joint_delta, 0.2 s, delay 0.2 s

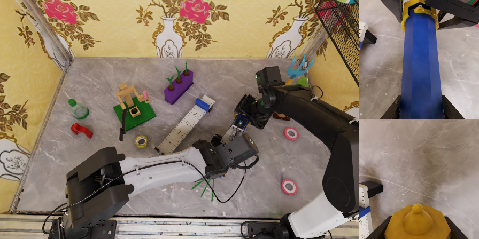R joints 8 102 70 -38 -9 43, 387 -226 79, 30 20 -93, -50 -80 -33, 62. L joints -67 121 88 -20 -23 -28, 269 -156 86, 58 -34 -74, -52 -86 -1, 48. Camera 10 -9 726, 49 3 -87, 2 -100 -2

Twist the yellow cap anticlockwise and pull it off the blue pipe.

R458452402659368491459 L500500500501499500456
